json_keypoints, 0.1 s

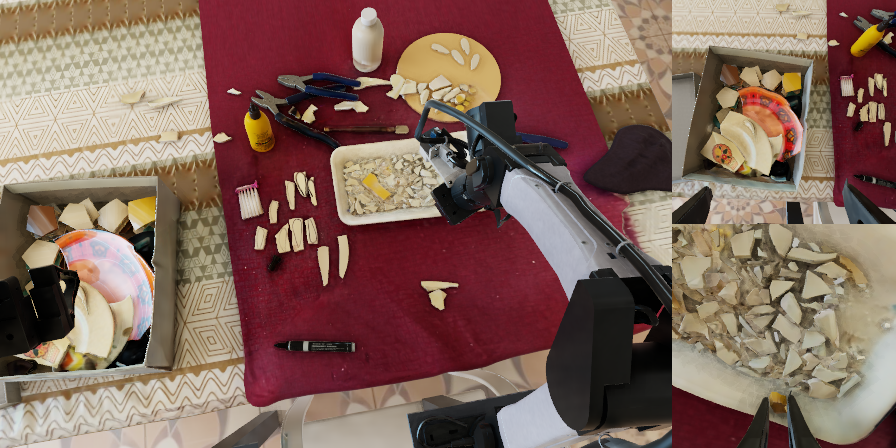R 380 -254 38, 22 7 -97, 39 -92 2, 12. L 273 281 315, 50 3 -87, 2 -100 -2, 92. Camera 153 -22 743, 30 -4 -95, -17 -98 -1
{"right": {"points": [353.7, -262.8, 155.3, 373.6, -239.6, 38.2, 386.1, -269.2, 38.8]}, "left": {"points": [213.8, 277.7, 418.9, 274.4, 225.1, 313.5, 272.5, 336.9, 316.0]}}

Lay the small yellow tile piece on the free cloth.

{"right": {"points": [334.2, -283.7, 191.4, 358.8, -272.1, 74.1, 365.1, -291.0, 75.3]}, "left": {"points": [213.8, 277.7, 419.0, 274.4, 225.1, 313.7, 272.5, 336.9, 316.2]}}
